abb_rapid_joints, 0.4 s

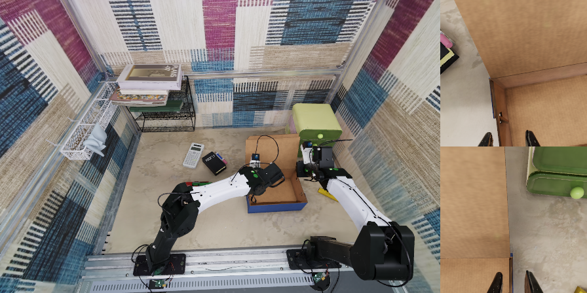R joints -2 71 49 -26 -2 -2, 346 -319 149, 65 0 -76, 0 -100 0, 22. L joints -63 119 103 -51 -32 -48, 297 -85 136, 60 -5 -80, -14 -99 -5, 27. Camera -109 46 883, 63 0 -78, -3 -100 -3
T_ROB_R: MoveAbsJ [-2.4,71.1,49.1,-26.3,-1.5,-2.1], vmax, fine, tool0;
T_ROB_R: g_MoveTo 21.8;
T_ROB_L: MoveAbsJ [-63.2,119.4,102.9,-51.4,-32.2,-47.7], vmax, fine, tool0;
T_ROB_L: g_MoveTo 27.5;

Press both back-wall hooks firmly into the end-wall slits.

T_ROB_R: MoveAbsJ [3.1,76.9,57.8,-39.4,7.4,24.0], vmax, fine, tool0;
T_ROB_R: g_MoveTo 32.2;
T_ROB_L: MoveAbsJ [-62.5,110.8,96.5,-45.7,-13.3,-21.5], vmax, fine, tool0;
T_ROB_L: g_MoveTo 27.8;
